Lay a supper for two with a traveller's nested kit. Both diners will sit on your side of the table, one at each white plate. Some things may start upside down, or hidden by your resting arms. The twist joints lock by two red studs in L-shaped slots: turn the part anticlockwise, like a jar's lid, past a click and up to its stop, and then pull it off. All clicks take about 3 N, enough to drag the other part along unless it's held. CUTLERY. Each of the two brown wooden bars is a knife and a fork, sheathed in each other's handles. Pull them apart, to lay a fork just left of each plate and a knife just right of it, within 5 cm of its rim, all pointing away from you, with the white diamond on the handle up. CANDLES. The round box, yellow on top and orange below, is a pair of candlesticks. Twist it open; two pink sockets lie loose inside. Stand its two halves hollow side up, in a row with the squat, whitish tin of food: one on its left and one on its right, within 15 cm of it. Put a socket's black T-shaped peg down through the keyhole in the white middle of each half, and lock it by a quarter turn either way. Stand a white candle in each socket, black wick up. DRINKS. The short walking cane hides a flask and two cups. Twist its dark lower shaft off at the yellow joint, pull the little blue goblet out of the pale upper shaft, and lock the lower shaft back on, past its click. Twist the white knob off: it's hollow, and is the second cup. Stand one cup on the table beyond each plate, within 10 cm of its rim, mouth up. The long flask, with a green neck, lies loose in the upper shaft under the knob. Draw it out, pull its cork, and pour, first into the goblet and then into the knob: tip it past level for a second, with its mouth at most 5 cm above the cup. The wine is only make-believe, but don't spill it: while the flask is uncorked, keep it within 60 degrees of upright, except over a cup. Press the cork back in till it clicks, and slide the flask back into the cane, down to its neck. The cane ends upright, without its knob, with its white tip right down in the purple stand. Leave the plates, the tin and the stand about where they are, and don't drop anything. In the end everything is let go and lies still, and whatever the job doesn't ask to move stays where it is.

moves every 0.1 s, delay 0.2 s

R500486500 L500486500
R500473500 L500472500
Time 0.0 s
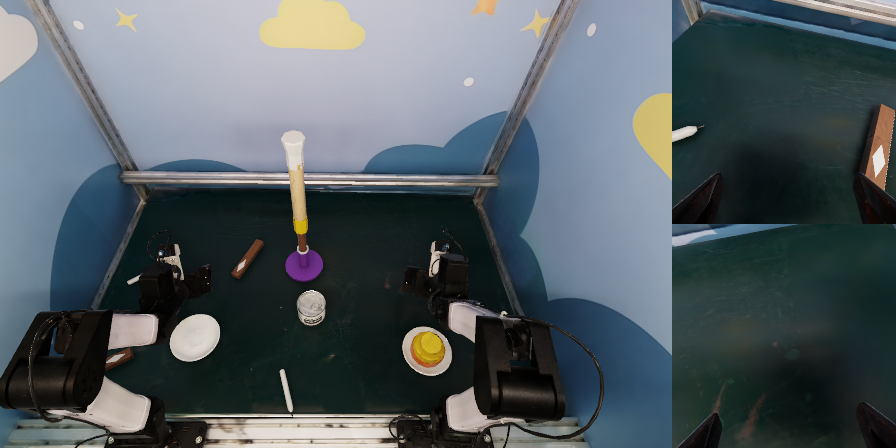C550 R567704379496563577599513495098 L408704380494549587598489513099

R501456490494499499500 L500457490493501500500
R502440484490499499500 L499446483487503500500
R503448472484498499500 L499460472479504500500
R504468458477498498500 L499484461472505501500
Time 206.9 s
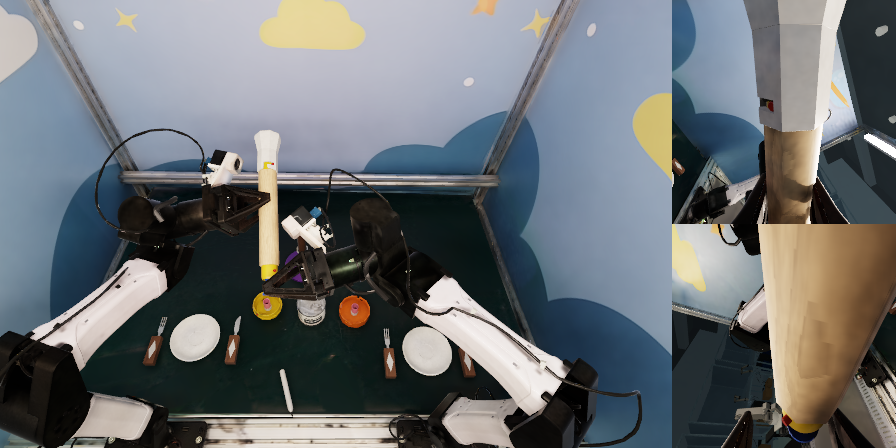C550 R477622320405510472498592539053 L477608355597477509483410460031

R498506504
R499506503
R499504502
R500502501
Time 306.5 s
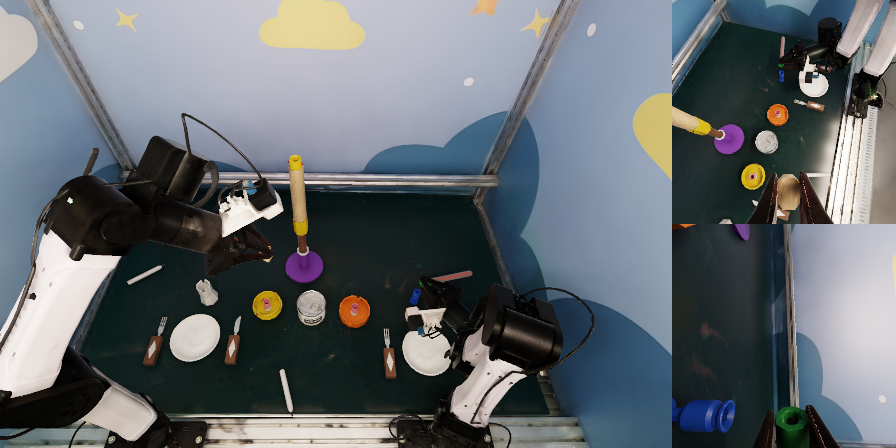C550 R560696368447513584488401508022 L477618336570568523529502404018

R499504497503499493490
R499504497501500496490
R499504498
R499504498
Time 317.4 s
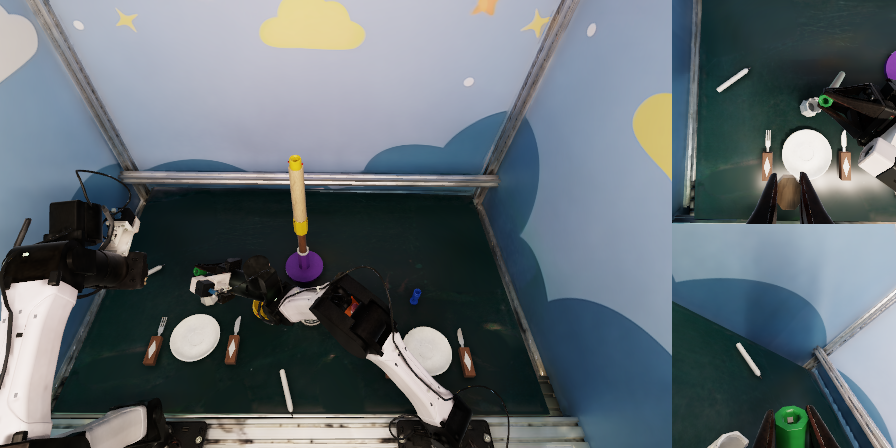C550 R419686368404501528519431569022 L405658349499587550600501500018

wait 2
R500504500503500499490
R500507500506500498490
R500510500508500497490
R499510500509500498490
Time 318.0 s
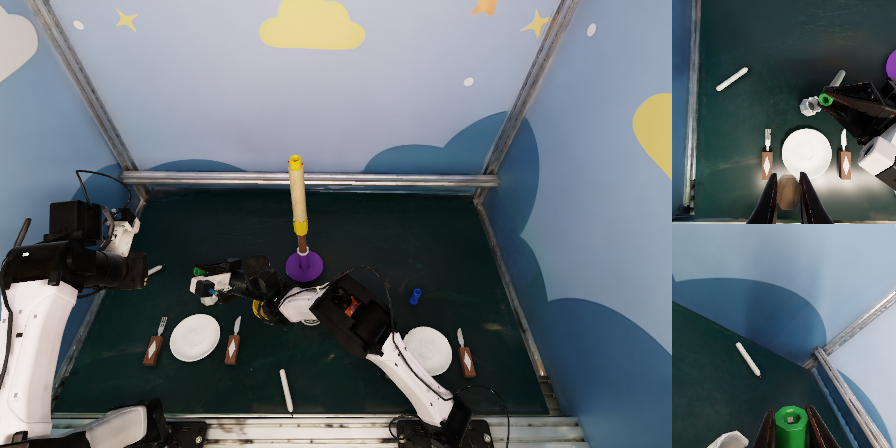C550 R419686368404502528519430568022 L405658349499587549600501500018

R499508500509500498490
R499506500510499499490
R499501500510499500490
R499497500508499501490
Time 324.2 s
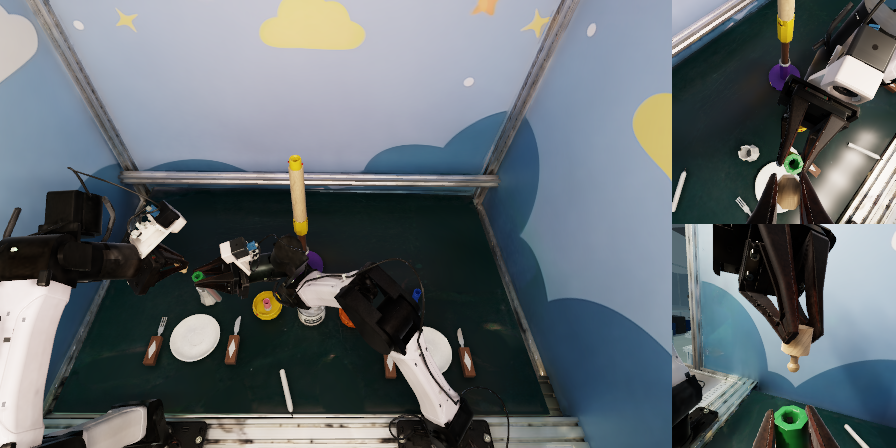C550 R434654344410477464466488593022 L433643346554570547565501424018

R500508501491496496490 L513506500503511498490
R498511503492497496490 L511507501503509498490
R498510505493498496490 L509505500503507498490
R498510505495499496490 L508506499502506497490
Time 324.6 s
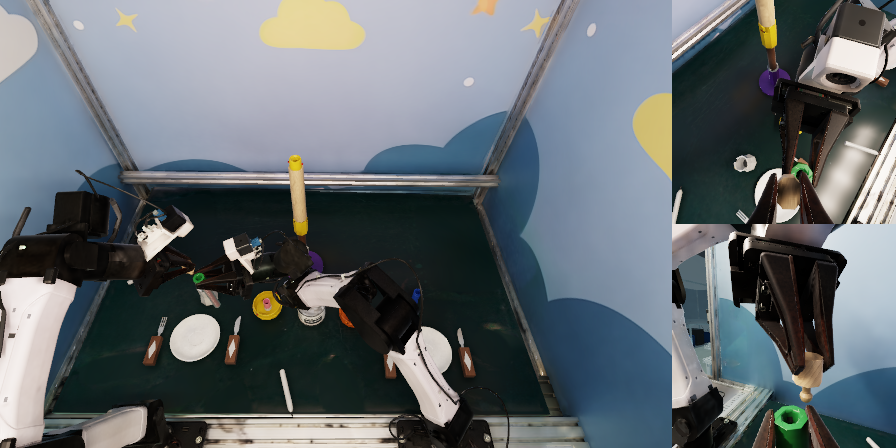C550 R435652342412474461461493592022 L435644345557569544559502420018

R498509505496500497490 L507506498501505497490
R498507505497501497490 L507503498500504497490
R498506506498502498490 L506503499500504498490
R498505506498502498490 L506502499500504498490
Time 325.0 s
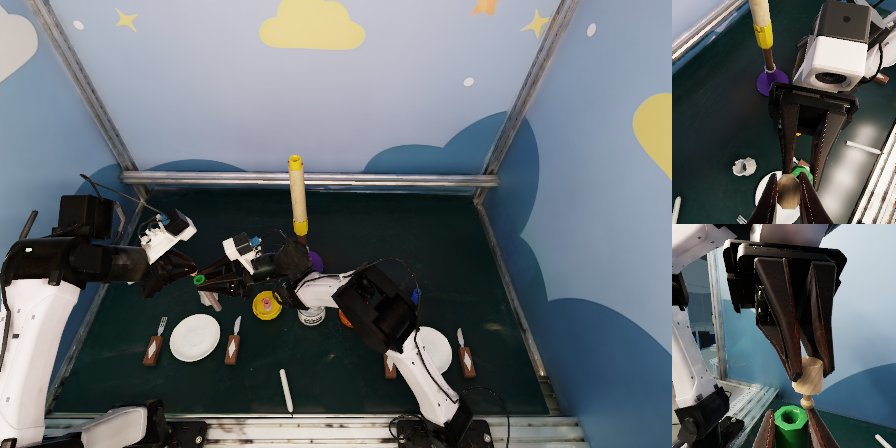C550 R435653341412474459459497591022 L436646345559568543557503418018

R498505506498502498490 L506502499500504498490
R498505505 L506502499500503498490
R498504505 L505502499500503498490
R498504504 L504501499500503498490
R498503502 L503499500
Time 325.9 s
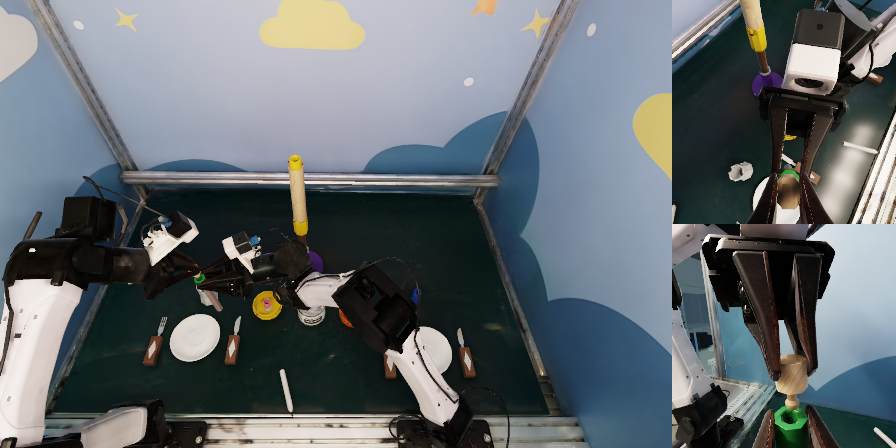C550 R435655343411475461460500592022 L437646345561567542555502416018

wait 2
L499501500
L498501499
L498501499
L499503499499499500490
L499506499497499500490
L499509499496499500490
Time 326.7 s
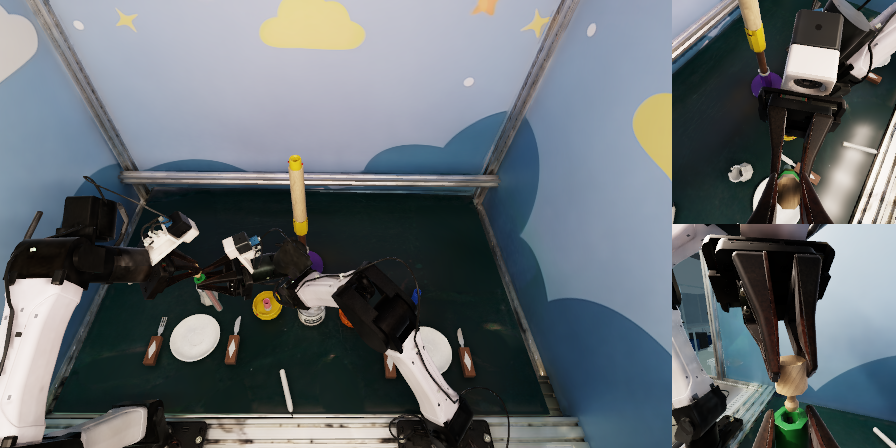C550 R435654343411475461460499592022 L437646345562567541554502416018

L499511500495499500490
L500510500495499500490
L500510500495499500490
L499510500496499500490
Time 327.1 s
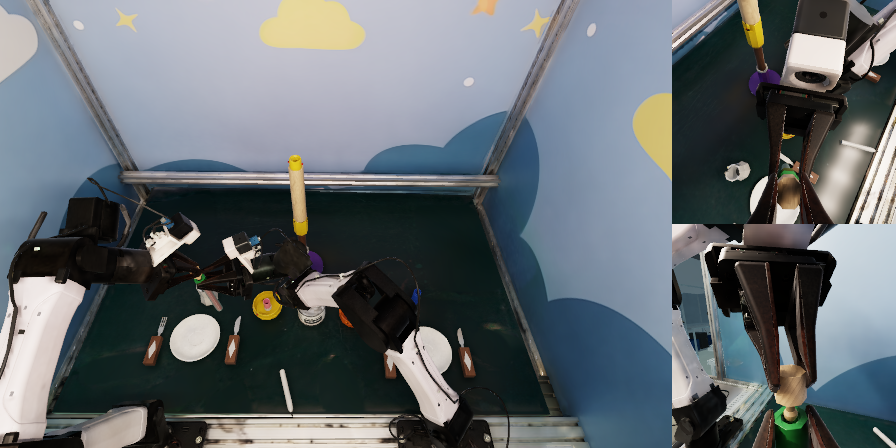C550 R435654343411475461460499592022 L437649345562568539554499416018

L499510500496499500490
L499511500495499500490
L498512500494499500490
R500498499 L498511500495499500490
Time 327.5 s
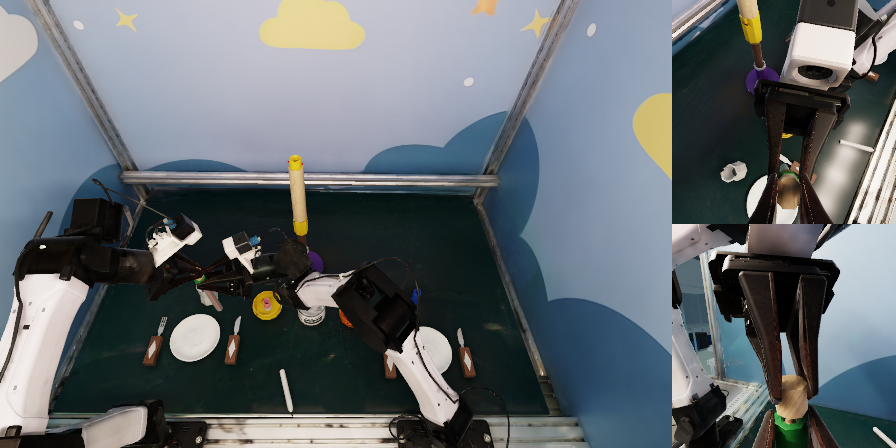C550 R434655343411475462460500592022 L438650345562569538554497416018

R500498499 L499508499496499500490
R500498498 L499505499497499501490
R501498498 L499505498497499501490
R501498499 L498505499497499501490
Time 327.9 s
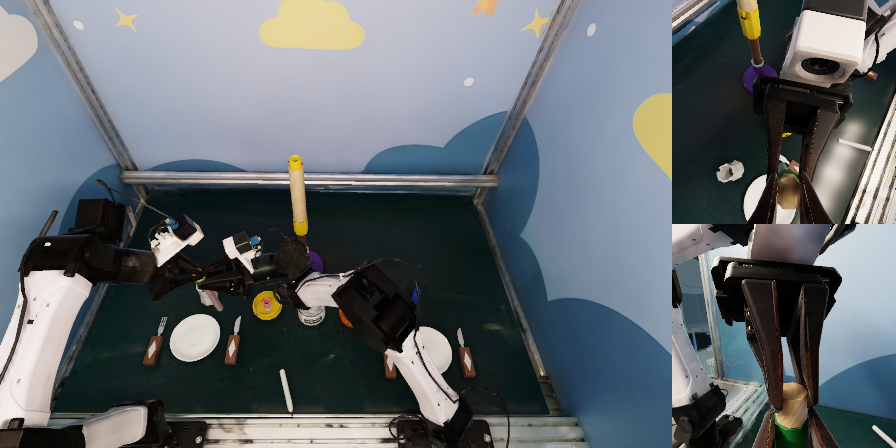C550 R435655344411475462461500592022 L438652346563569536554495416018

R501498499 L498505499497499501490
R501498499 L498505499497499501490
R501498498 L498504498
R501497499 L498504498
R501497499 L499504498
R501496499 L499503498
R501497499 L498503498
R501497499 L498503498
R501496499 L498503499
R500496500 L499503499
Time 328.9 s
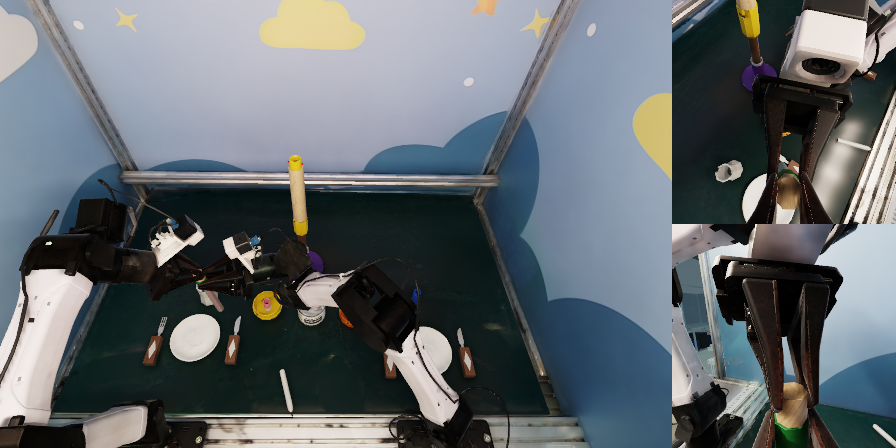C550 R435656343411476461460500592022 L438652345563570535554494416018

R500496500 L499502499
R500496500 L498502499
R500496500 L498502499
R500496500 L498502499
R500497501 L499502499
R501497501 L499502499
R500497501 L499502499
R500497500 L498502500
R500497500 L499502500
R500497500
R500497501 L500501499500499500524
R500497501 L499501499500499500524
R500497501 L501499500500500499518
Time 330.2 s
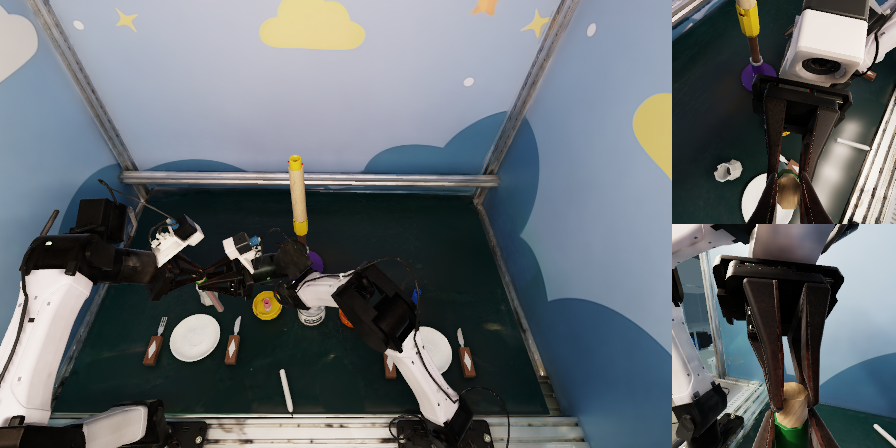C550 R435655343411476461460500592022 L437653345561571535555494417024

L504490504505502497500
R498503501 L506487505506502496500
R498504501498499497490 L505487505506502496500
R499504501498499497490 L504485505506502496500
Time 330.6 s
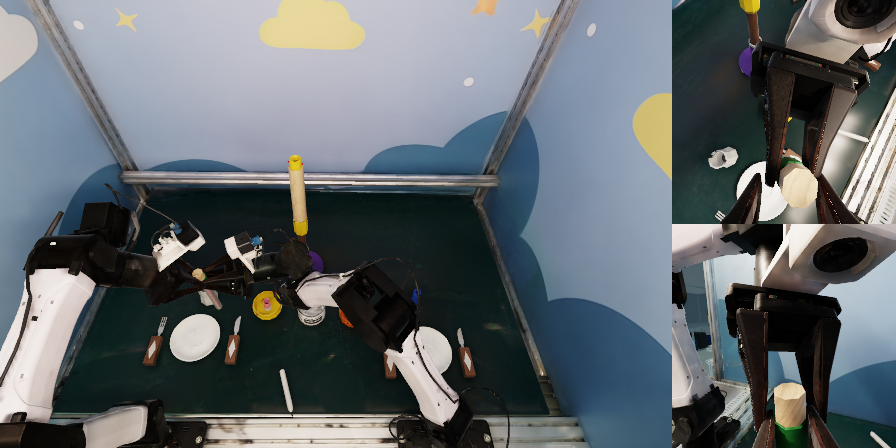C550 R435654343412474461461497592022 L436656344559574532556491418041

R499504501498500498490 L503485503506502497500
R499504500 L501486500504502497500
R499504500 L498489497502501498500
R499504502498500498490 L495488492500501498500
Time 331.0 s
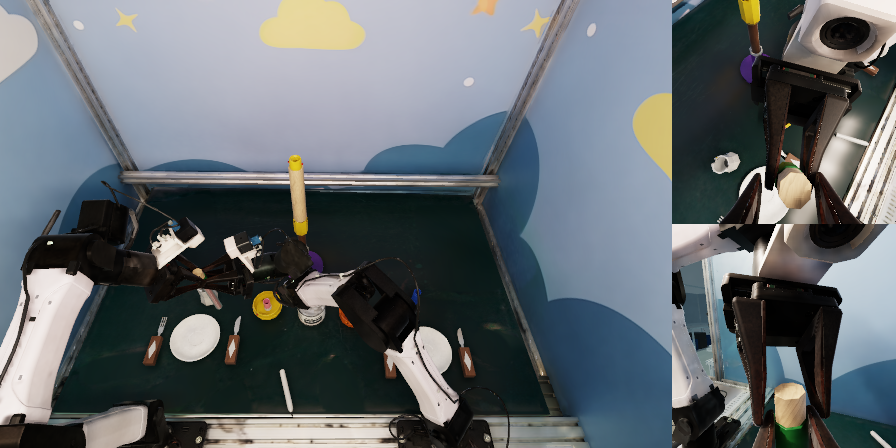C550 R435654343411474461461498592022 L437654345561572534556492417041

R498505504497501497490 L494488488498502498500
R500497510494506496490 L492486488499503498500
R503489517492510495490 L492486488499503498500
R510475519494513497490 L494489491500503499500
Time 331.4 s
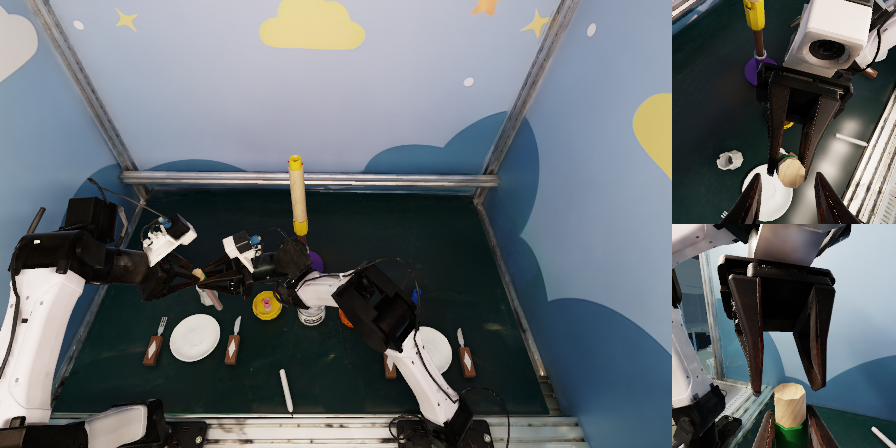C550 R434655344410476463461502592022 L434650343561571535557492418041

R517464520497515499490 L496492493501503499500
R521461522499516499490 L498494495501503499500
R516476518499513499490 L499496497501503499500
R515482518499513498490 L501497498500503499500
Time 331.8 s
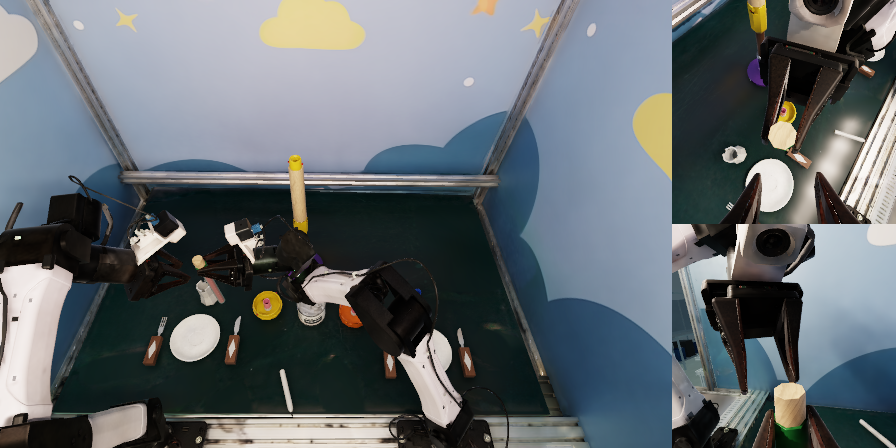C550 R437646348407476473471506595022 L431647342560571536557493418041

R515485519498513498490 L502498497
R519482522498515498490 L502498497
R517482518499512499490 L502498497
R519478518501513500490 L502498498
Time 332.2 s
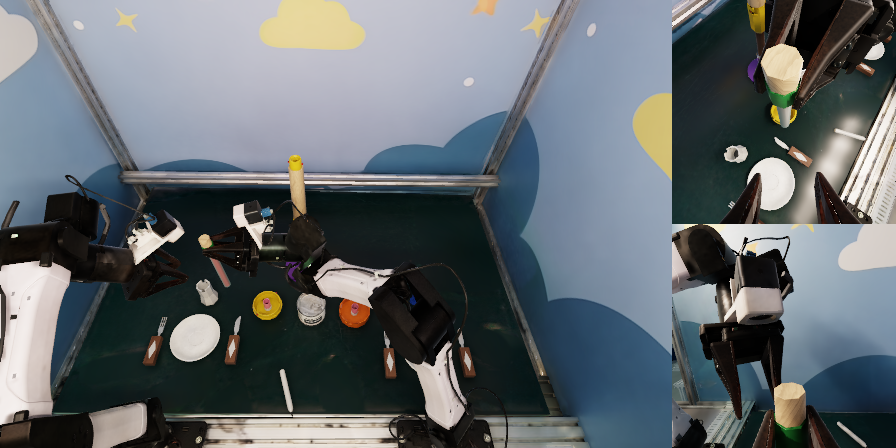C550 R441637353404476485483507598022 L431646342560571536556494417041

R519478519501513500490 L501498498
R521476523500515499490
R518482519500513500490
R519478520501514500490
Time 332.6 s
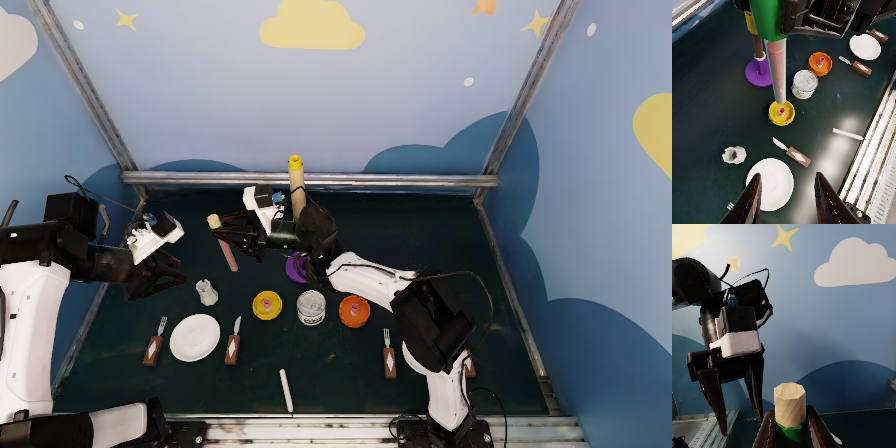C550 R448627359403476499497507600022 L431646342562571535555493417041

R519474521502515501490
R522469524502517501490
R519471520503513502490
R519465518503514502490
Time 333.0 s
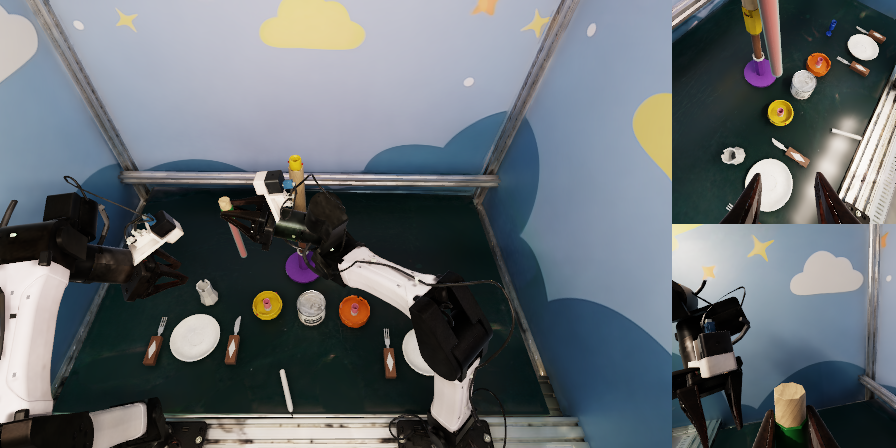C550 R453621365404477513512508599022 L431646341562570534554493416041

R519463518503515502490
R521460521503517502490
R524455521504518502490
R525453521504518502490
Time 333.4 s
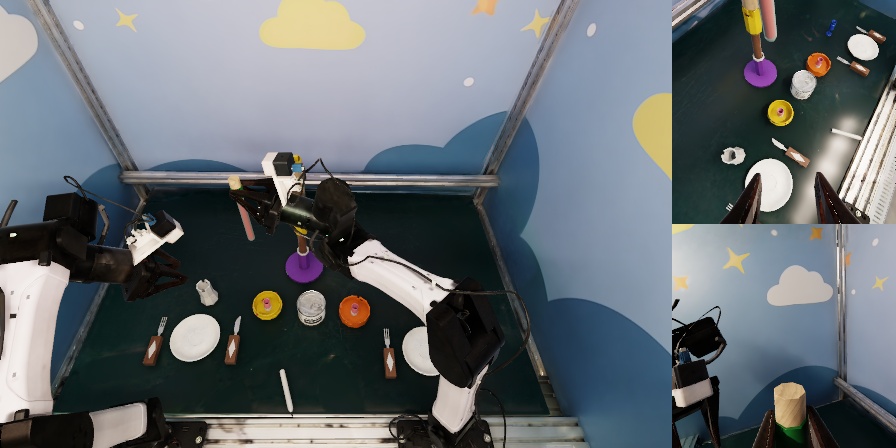C550 R458612371407477527526507596022 L431646341562570534554493416041

R524454520503517502490
R524455518504516502490
R524456517505515502490
R524457516505514502490
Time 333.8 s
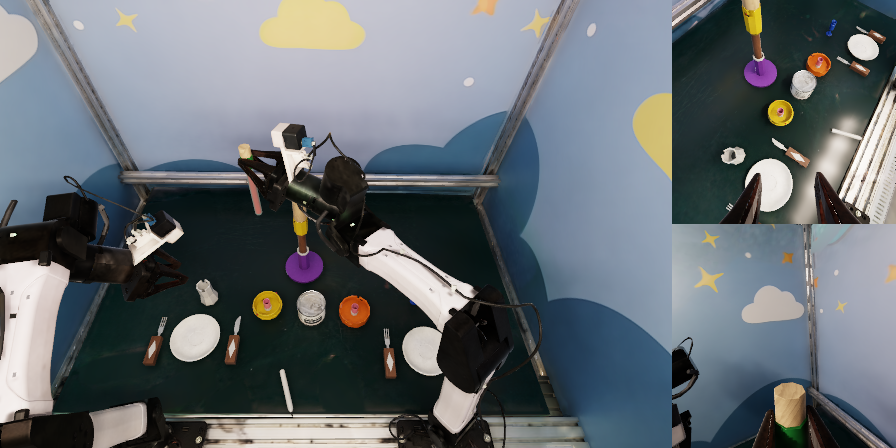C550 R464598377413474541541506591022 L431646341562570534554493416041

R519465512505510502490
R520466514505510502490
R521470518505511502490
R523467522505512502490
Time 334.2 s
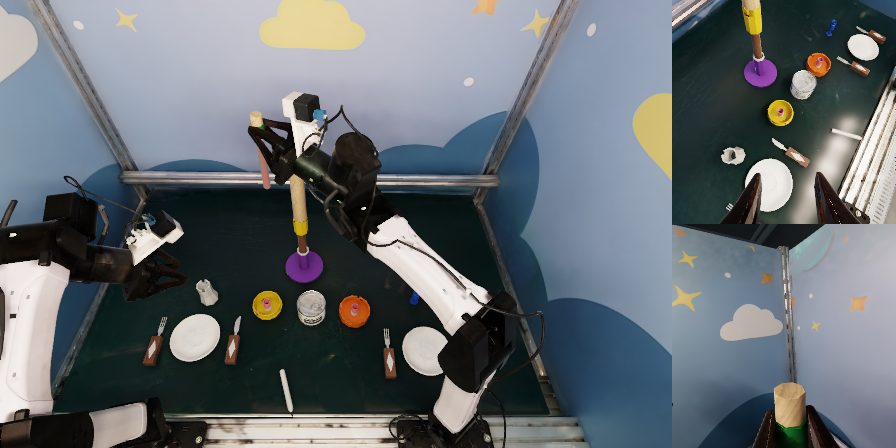C550 R470585380419471551552503585022 L431646341562570534554493416041

R517476521505510501490
R516484527504510500490
R514494532502511499490
R514497536502511499490
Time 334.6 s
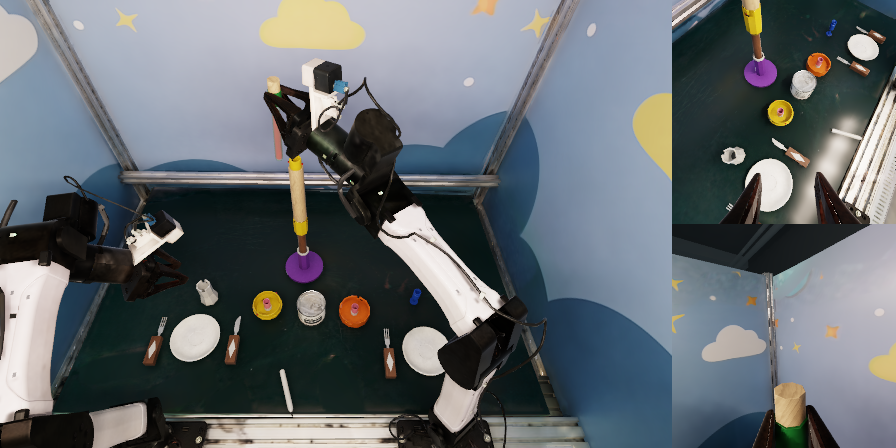C550 R479571383426463557561500579022 L431646341562570534554493416041

R510500530501509499490
R503511521501505499490
R497520514
R494526512
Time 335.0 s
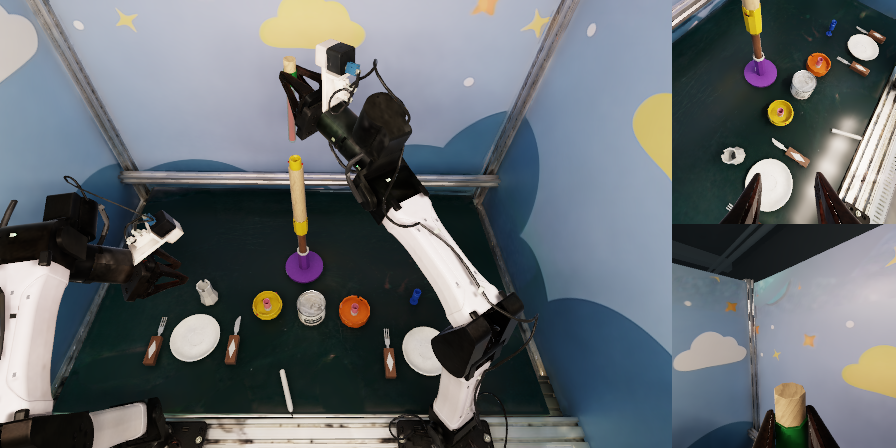C550 R484568389432463563568499573022 L431646341562570534554493416041

R496523509
R500506502505500501490
R504494497507500503490
R505490495508500503490
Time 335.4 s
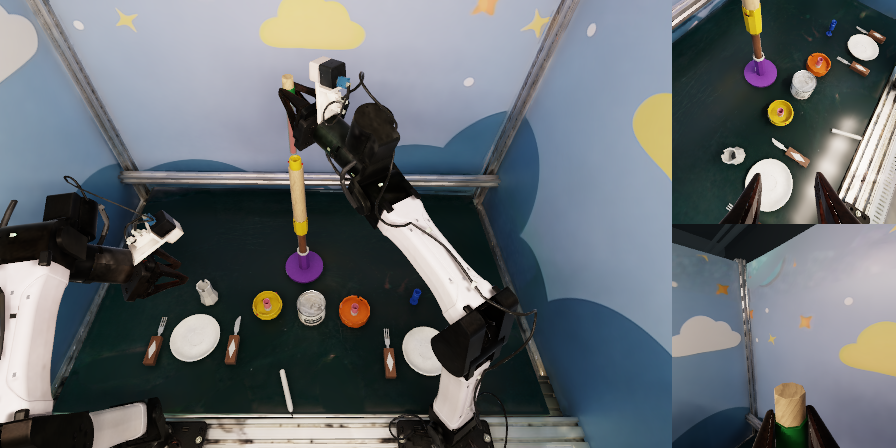C550 R482580394431470566569501572022 L431646341562570534554493416041

R504494496507500503490
R504497497506500502490
R504498497506500502490
R504495496506500502490
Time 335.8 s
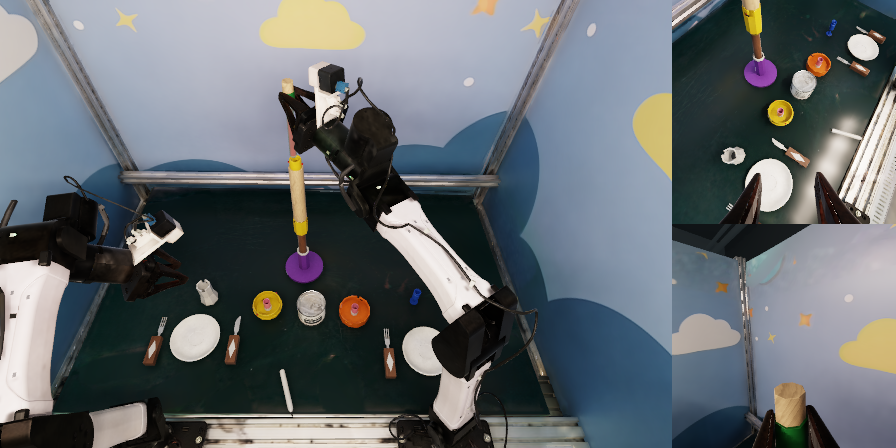C550 R482581394431470566569501572022 L431646341562570534554493416041

R505491495506500503490
R505487494507500503490
R505487494507500503490
R505488494507500503490
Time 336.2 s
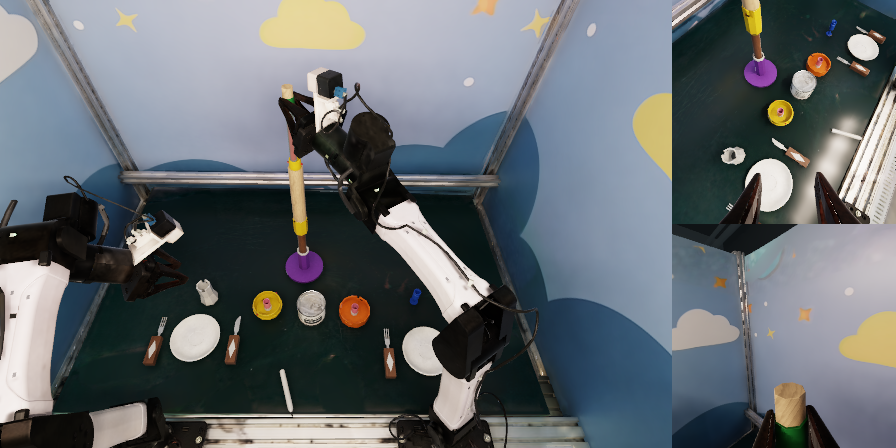C550 R482583395432471567570501572022 L431646341562570534554493416041

R504488495506500503490
R504489496506500503490
R503490496505499502490
R502494497503499501490
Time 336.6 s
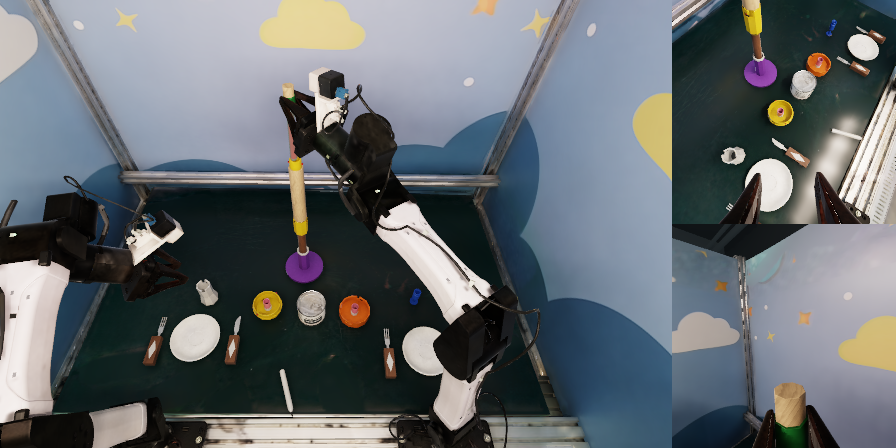C550 R482581394432467566570500572022 L431646341562570534554493416041

R500498498
R499501499
R498503500
R498504501
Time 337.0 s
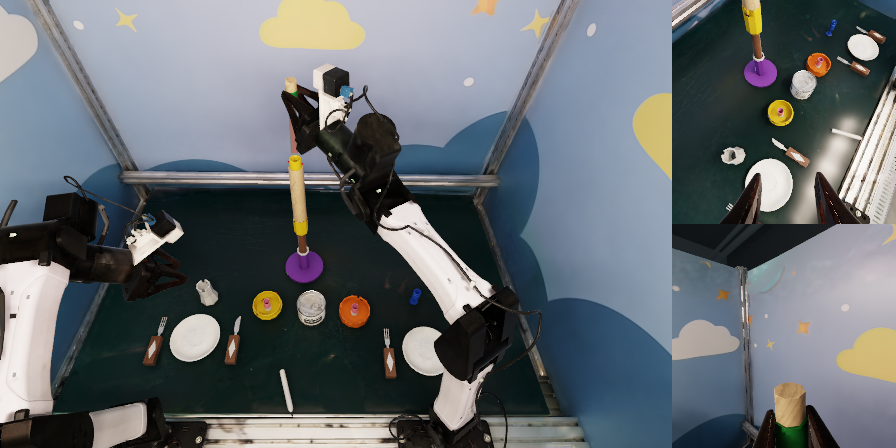C550 R483579393433464565570499572022 L431646341562570534554493416041

R499503501
R499503501
R499503501
R499503502
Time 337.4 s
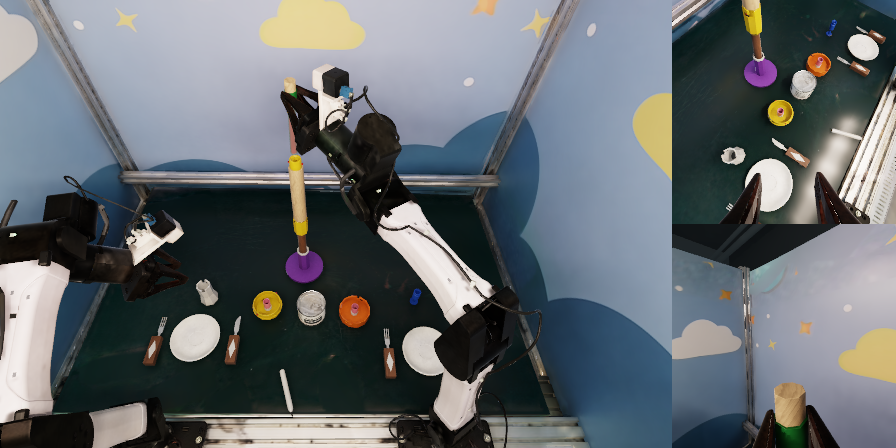C550 R483579393432464564569498572022 L431646341562570534554493416041

R499503502
R499502501
R500502502
R500502502
R501502502
R501502501
R500503501
R500504501
R499507502499501499490
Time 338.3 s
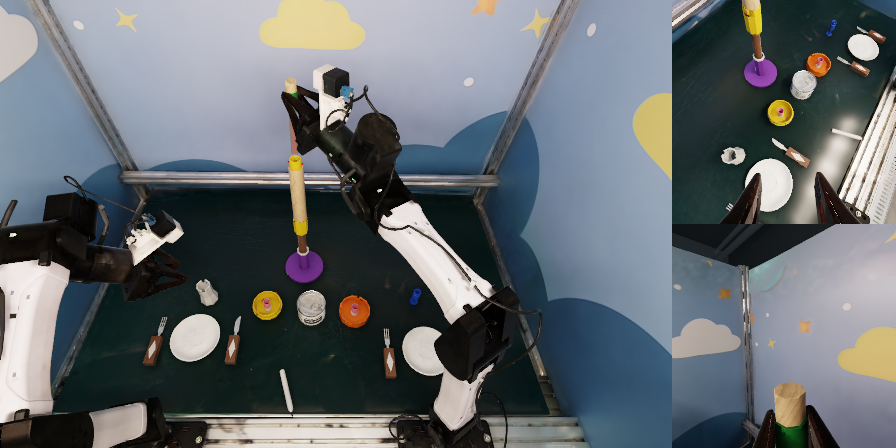C550 R483580394432465564569498572022 L431646341562570534554493416041

R499509502498501499490
R499509502
R499509502498501499490
R500504500
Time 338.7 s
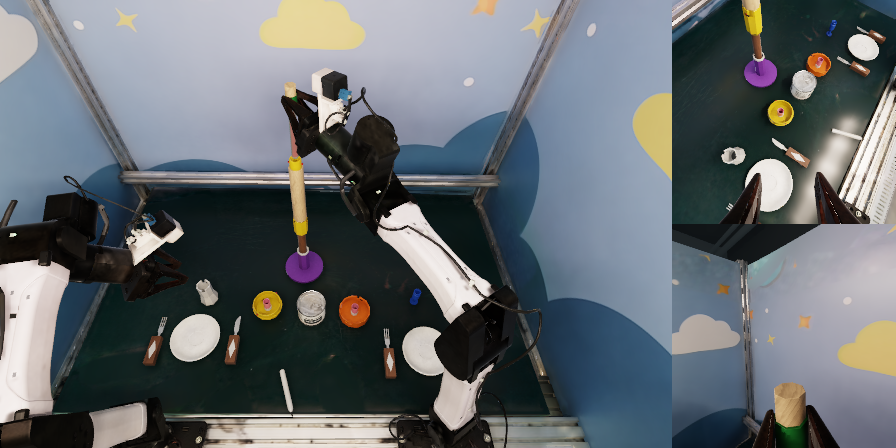C550 R483583395432467565569499572022 L431646342562570534554493416041

R501502499
R500504500499500500490
R500504500
R500502499
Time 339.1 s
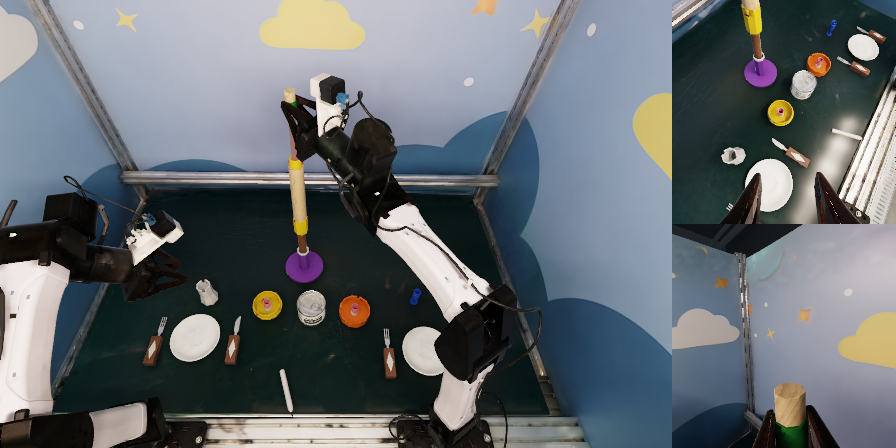C550 R482586395431469566569500572022 L431646342562570534554493416041

R500502500500501500490
R501501499
R501497498
R501497498
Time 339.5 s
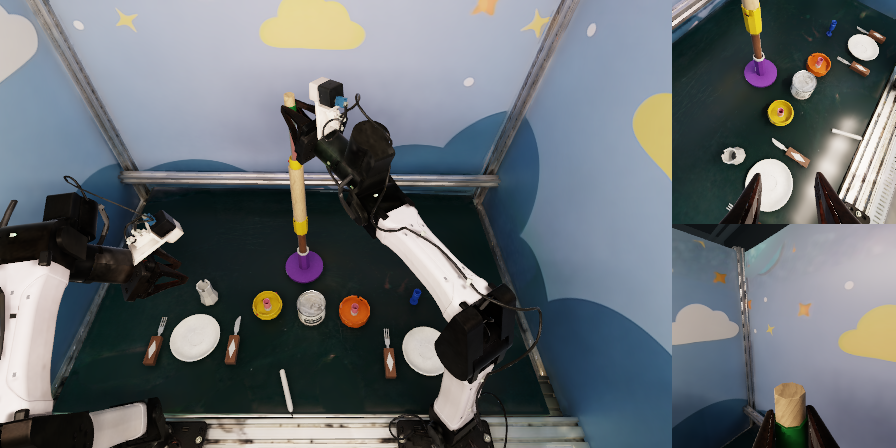C550 R482588396431471566569500572022 L431646342562570534554493416041

R502496498
R502496498
R502496498
R501496498
R501496498
R500497499
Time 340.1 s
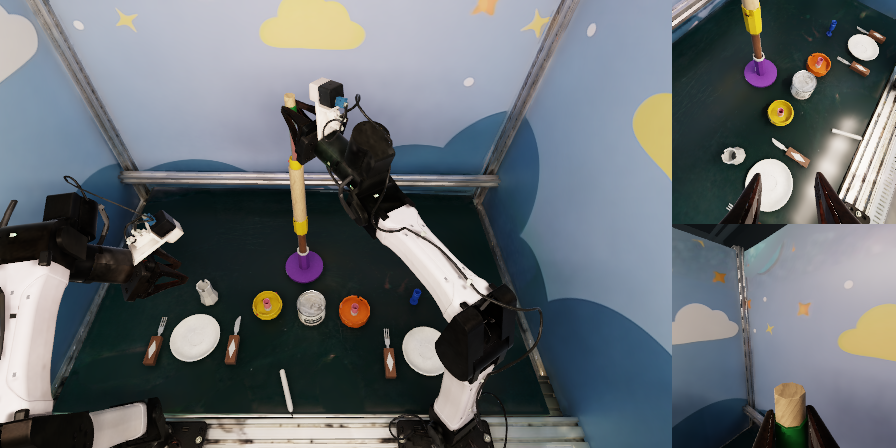C550 R482588396431471567570500572022 L431646342562570534554493416041

hold
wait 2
R500507500
R500515499
R500525499501498500490
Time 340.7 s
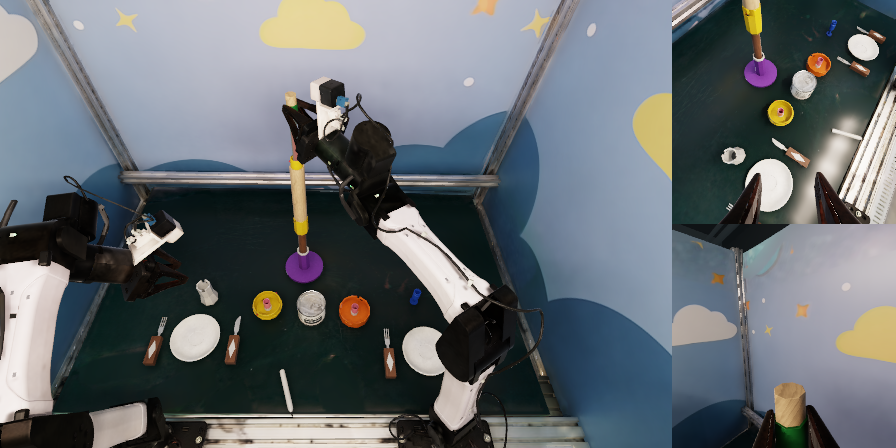C550 R483587395432470567570500571022 L431646342562570534554493416041

R500528498
R500527497503498502490
R501524495505497503490
R501512495505497503490
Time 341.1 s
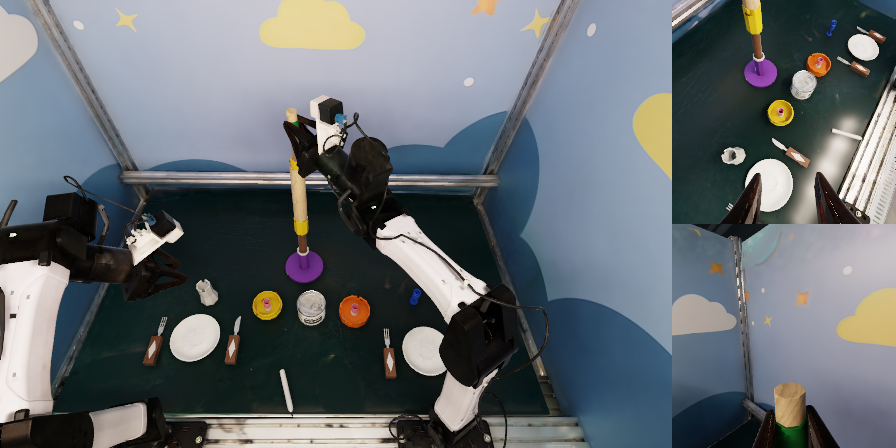C550 R483597396431472567570500571022 L431646342562570534554493416041

R501510495505497502490
R502507495504498502490
R502512496503498502490
R501511498502498501490
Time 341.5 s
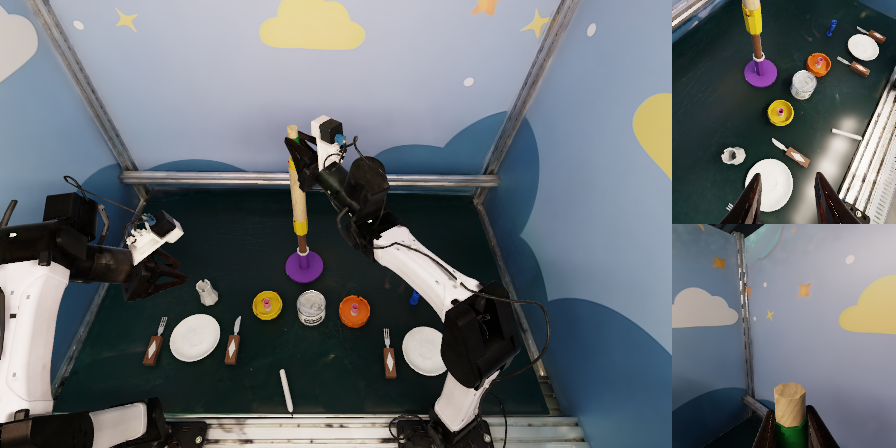C550 R482605394431470566569499572022 L431646342562570534554493416041

R501508498502498501490
R501505499
R501508500
R500509501
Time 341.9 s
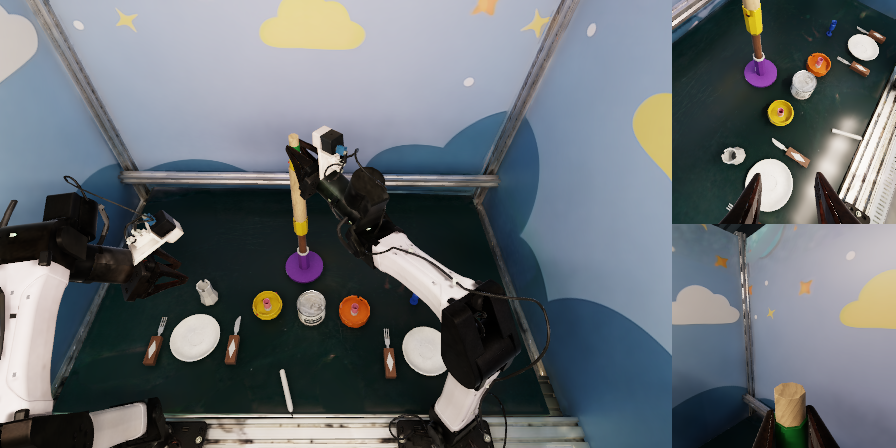C550 R483609394431468565569499573022 L431646342562570534554493416041

R500511501499498499490
R500512502
R500511502
R500508502
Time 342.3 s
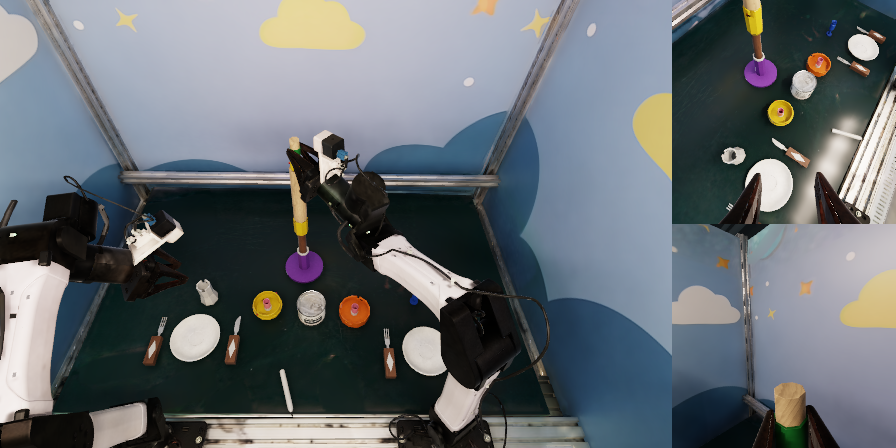C550 R483610394431468565569499573022 L431646342562570534554493416041

R499505502
R499504502
R499505502
R499505502
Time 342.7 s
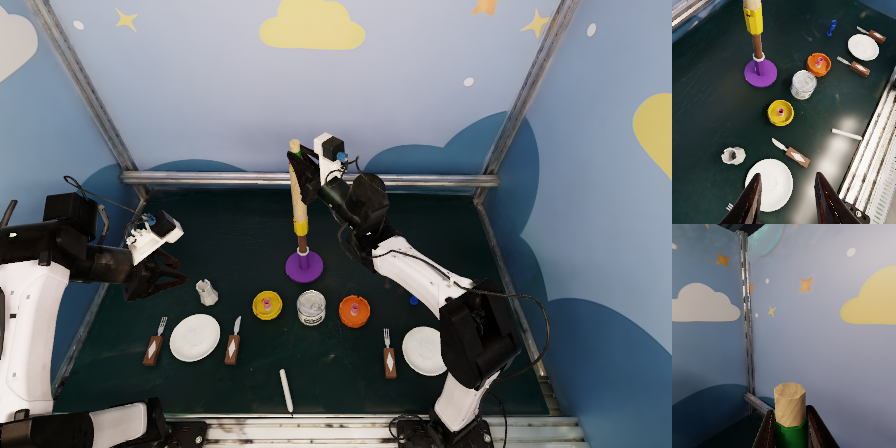C550 R483612394431468565569499573022 L431646342562570534554493416041

R499505502
R499505502
R499505502
R499505502
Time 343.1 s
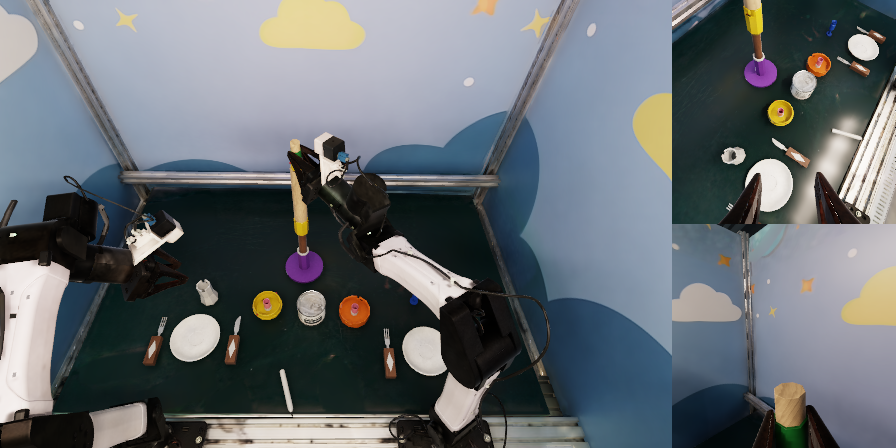C550 R483611393430468564568498573022 L431646342562570534554493416041

R499505502
R499504502
R499504502
R499504502
R499504502499500500529
R499504502499500500529
